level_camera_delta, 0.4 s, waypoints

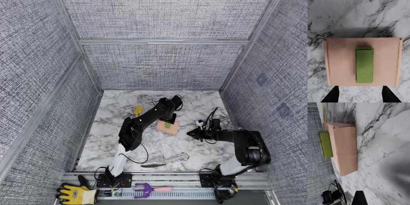R 247 840 405, -83 49 28, 45 87 -18, 0. L 96 768 469, 9 97 23, 94 -1 -34, 55. Camera 881, 0 77 64, 100 0 0

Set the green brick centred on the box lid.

R500500500500499500500 L439485491497500502501
